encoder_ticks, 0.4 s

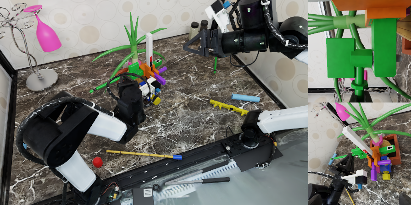R joints 38 49 69 -47 -5 34, 206 -124 348, 64 62 -45, 36 -76 -54, 95. L joints -57 89 26 66 -54 95, 310 87 199, 100 -3 1, 1 4 -100, 9. Camera -237 166 730, 59 -21 -78, -34 -94 0
2481,2605,2831,1517,1993,2431,95,1397,3061,2349,2795,1430,3125,9

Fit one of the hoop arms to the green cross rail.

2481,2605,2831,1517,1993,2431,95,1399,3077,2342,2829,1432,3117,0
